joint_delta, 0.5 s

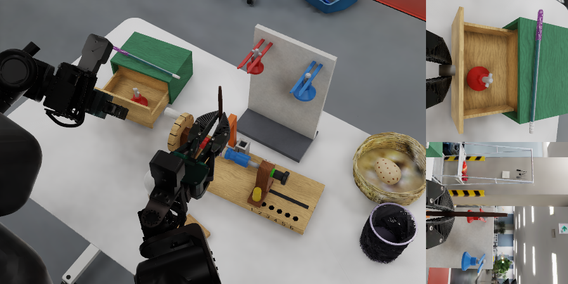R joints -12 -20 54 -102 -14 -4 -44, 512 18 218, 98 17 7, 17 -98 -1, 7. L joints -12 27 0 -104 72 70 52, 497 303 46, 52 9 -85, 18 -98 0, 16. Camera 18 -325 967, 47 34 -81, 59 -81 0

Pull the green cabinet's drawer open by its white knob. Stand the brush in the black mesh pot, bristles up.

R497491496464492530495493 L524516497477529485518484
